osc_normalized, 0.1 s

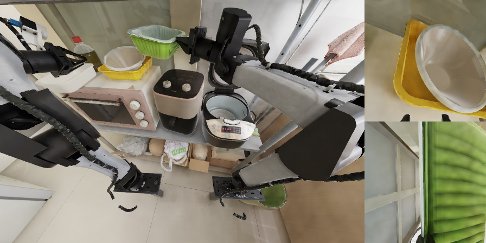R 390 41 465, 54 83 14, 0 16 -99, 4. L 331 417 418, 92 -27 -29, -11 -88 47, 28. Camera -81 1 557, 64 5 -76, 5 -100 -3

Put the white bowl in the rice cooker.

[0.010, -0.028, -0.003, -0.002, 0.006, -0.008, 1.00, 0.003, 0.000, -0.001, 0.000, 0.000, 0.000, 0.39]
